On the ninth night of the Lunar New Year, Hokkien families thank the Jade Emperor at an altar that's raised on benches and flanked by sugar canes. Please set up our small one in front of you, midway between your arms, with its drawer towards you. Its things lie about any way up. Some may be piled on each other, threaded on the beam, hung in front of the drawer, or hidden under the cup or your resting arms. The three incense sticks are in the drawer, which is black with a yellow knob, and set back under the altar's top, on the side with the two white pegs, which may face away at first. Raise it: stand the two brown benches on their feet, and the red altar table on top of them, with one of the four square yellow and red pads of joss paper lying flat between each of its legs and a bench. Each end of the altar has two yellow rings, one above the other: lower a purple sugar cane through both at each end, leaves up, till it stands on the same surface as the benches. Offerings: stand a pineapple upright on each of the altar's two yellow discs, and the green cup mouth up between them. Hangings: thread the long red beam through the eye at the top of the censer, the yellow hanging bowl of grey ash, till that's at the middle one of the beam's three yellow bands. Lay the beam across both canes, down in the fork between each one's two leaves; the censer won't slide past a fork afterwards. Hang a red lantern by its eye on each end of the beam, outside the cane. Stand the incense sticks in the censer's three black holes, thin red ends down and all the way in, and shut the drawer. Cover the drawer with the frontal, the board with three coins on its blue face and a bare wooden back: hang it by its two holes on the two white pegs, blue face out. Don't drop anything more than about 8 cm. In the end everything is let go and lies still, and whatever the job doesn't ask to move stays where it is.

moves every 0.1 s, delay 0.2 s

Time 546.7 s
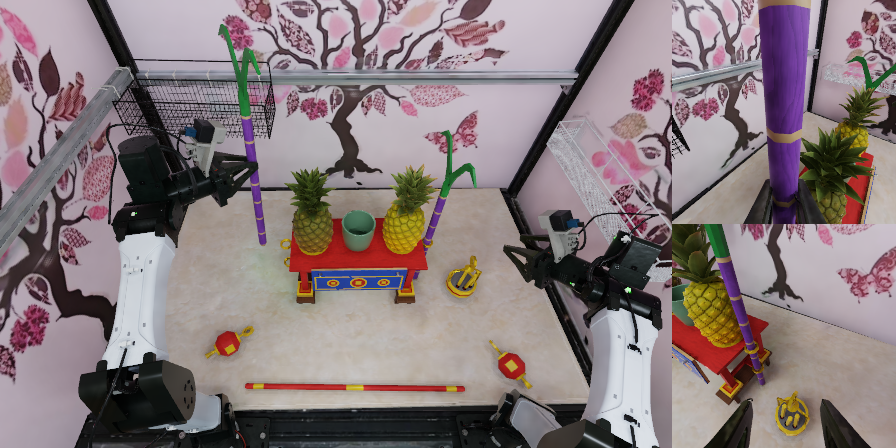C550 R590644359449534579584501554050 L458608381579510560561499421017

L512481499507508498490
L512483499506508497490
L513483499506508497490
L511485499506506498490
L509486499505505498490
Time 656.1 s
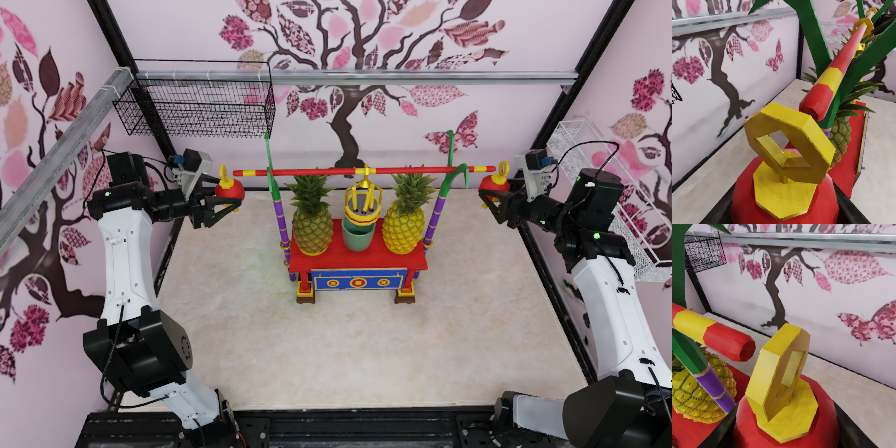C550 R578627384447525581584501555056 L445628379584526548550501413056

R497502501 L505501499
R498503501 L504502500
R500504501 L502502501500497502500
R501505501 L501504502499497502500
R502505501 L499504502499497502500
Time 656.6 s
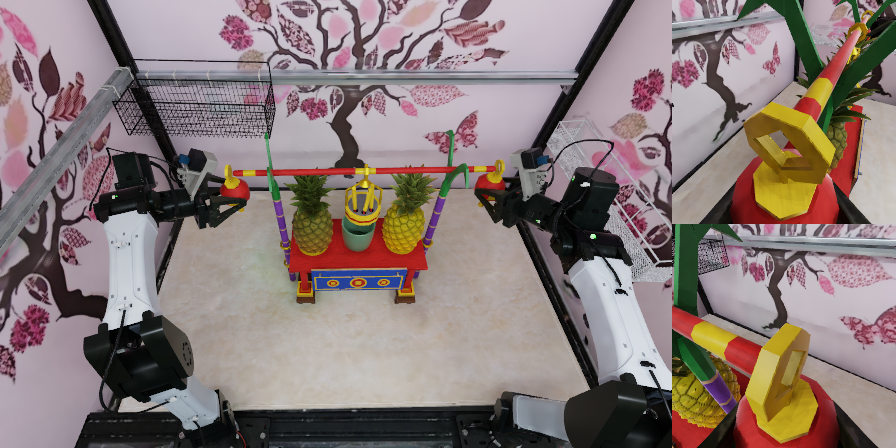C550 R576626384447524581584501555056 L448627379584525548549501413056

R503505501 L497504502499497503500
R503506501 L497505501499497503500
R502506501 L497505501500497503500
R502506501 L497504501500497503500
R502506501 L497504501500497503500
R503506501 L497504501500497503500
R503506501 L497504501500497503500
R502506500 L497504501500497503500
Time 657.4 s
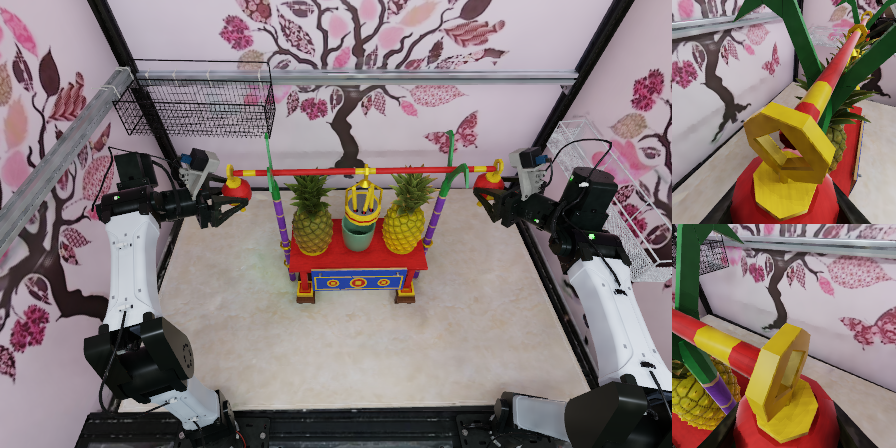C550 R576626384447524582584500554056 L448627379584525548549500413056

R502506500 L497504501500498502500
R502506500 L498503501
R502505500 L499502501
R502505500 L499502501
R502504500 L499502501
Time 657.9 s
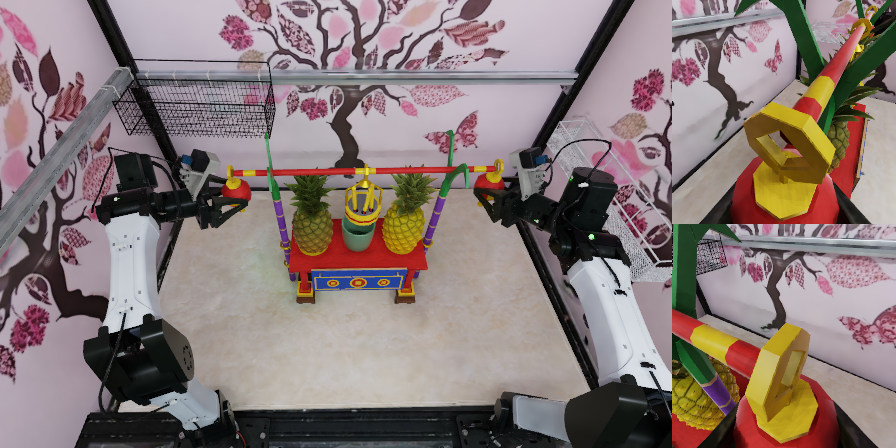C550 R576626384448525582584500554056 L448628379583526549551502414056

R501504500
R501504500
R501503500
R501502500
R501502500
R501502500
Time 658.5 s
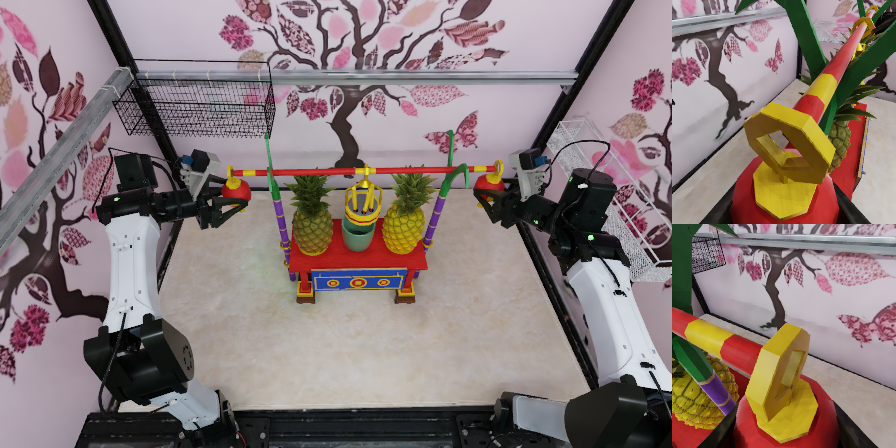C550 R576627384448525582585501553056 L448628379583527549551502414056

R501502500
R501502500
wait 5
R499500500 L500499499
R498500500 L499499499
R496501500
R495501500
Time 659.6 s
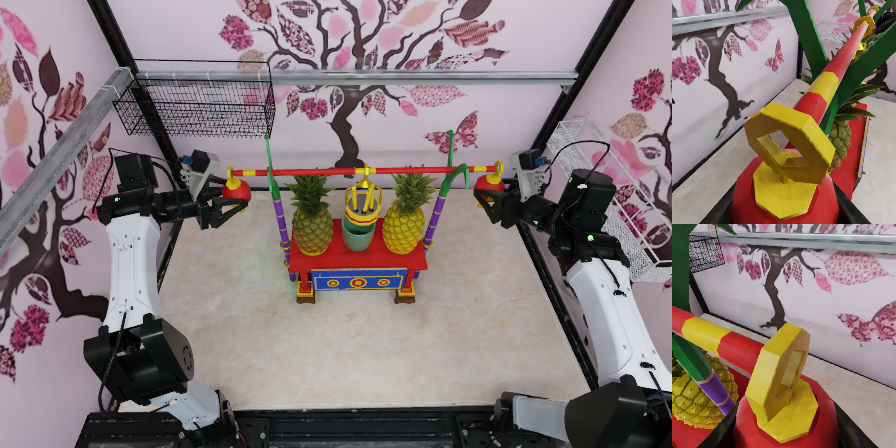C550 R577627384449525582585501552056 L448628379583527549551501414056

R494500500
R494499500
R494499500
R494499500
R495499501
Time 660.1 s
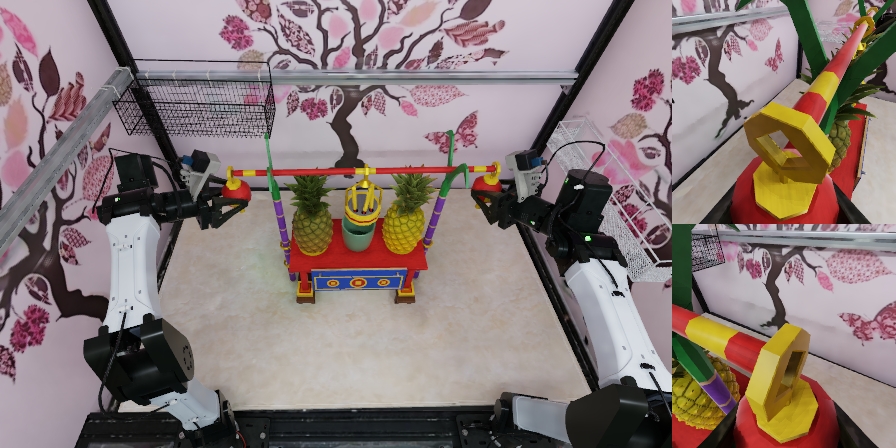C550 R575627384449526582585501553056 L448628379583527549551501414056

R494499501 L500498500
R493498501 L500498500
R492499500 L500498500
R492498500 L500497500
R492499500 L500498500
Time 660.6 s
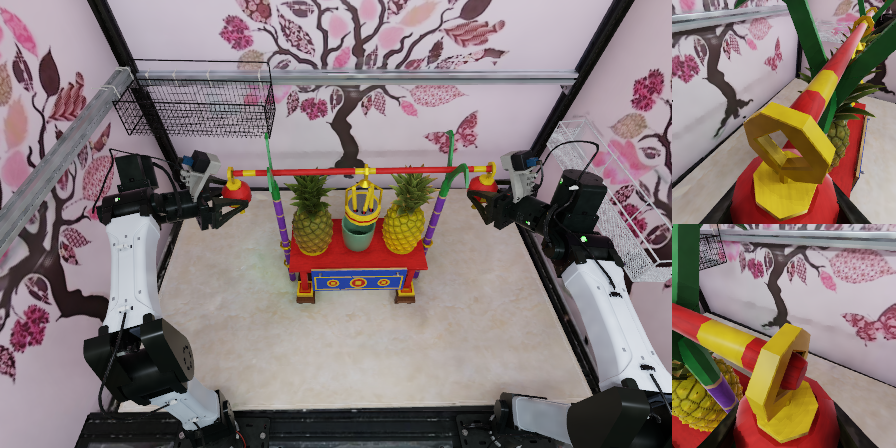C550 R573628384449526582585501553056 L448629379583527549551500414056

R492498501 L500498500
R492499501 L500498500
R492499501 L500498500
R492499501 L500498500
R495499501 L500498500
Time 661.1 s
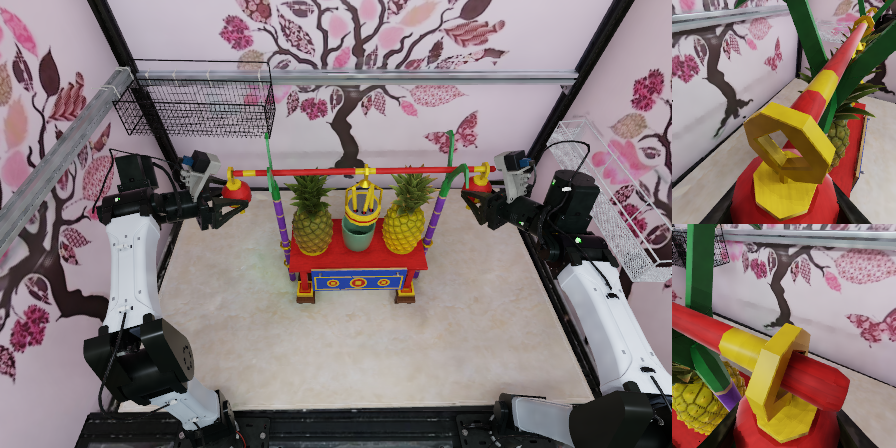C550 R570628384449526582585501553056 L448629379583527549551500414056

R498499501 L500498500
L500498500
L500498500
L500498500
L500498500
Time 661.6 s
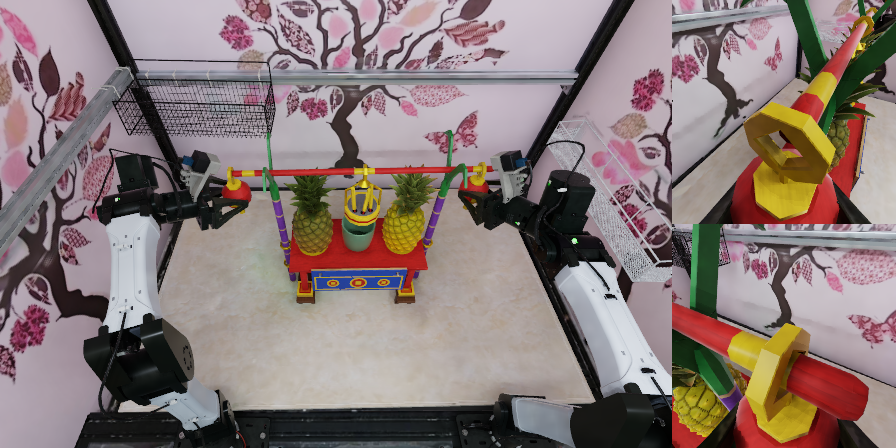C550 R568628384449526582585501553056 L448629379583527549551500414056

L500498500
L500498500
L500498500
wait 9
L501500500
L503500500
L504500501
L505501501
L505504502
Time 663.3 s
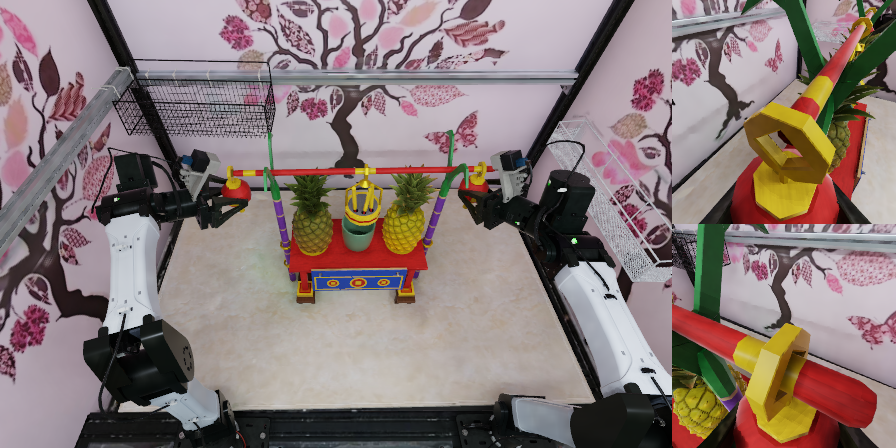C550 R568627384449525582585501553056 L448627379583526550551503414056

L507506502497499499500
L507508502496499499500
L506509502496499499500
L506509503496499499500
L507510503496499500500
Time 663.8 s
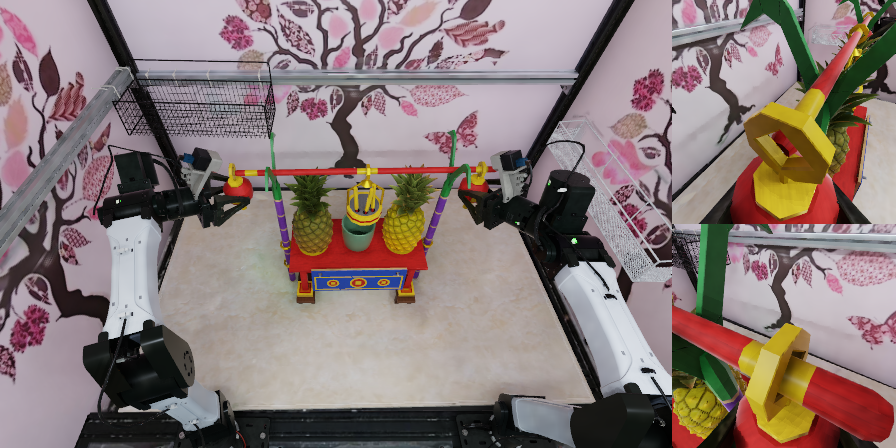C550 R568627384449525582585501553056 L449626379583525550551504414056

L510511502496499500500
L512511502496499500500
L512511502496499500500
L512510503496499500500
L510511504496499500500
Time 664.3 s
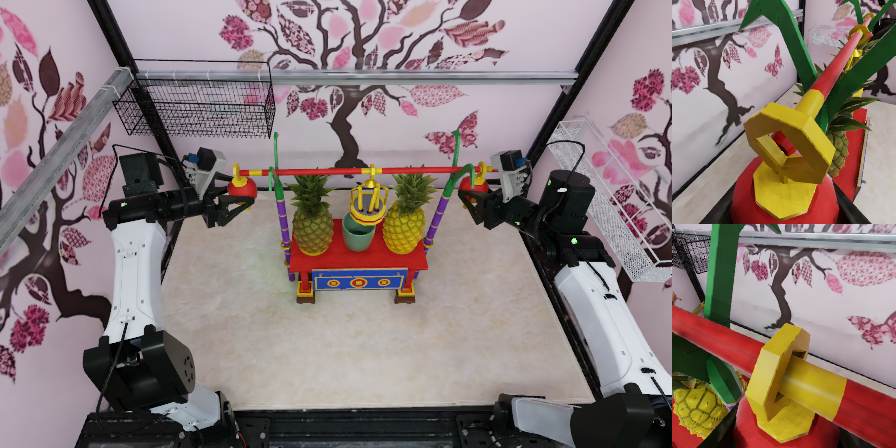C550 R568627384449525582585501553056 L452625379583525550551504414056

L509511504496499500500
L507512504496499500500
L505512503496499500500
L503512503496499500500
L503512503496499500500
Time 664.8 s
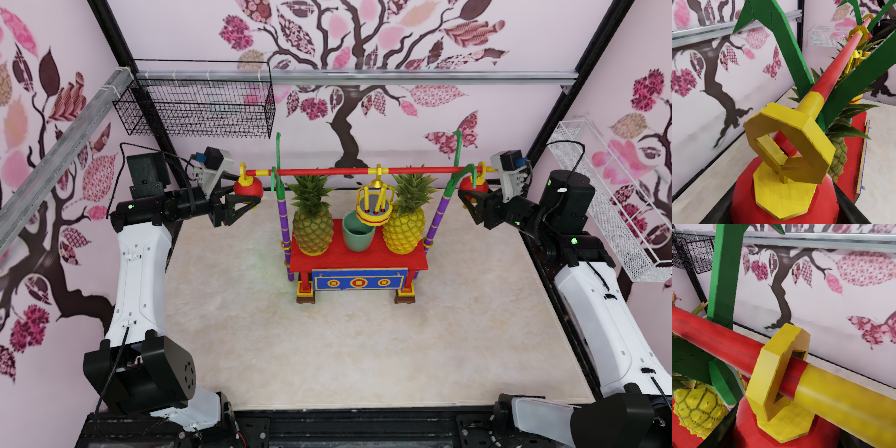C550 R568627384449525582585501553056 L455625379583525550551504414056

L503512503496499500500
L503512503496499500500
L503512502496499500500
L503512502496499500500
L503512502496499500500
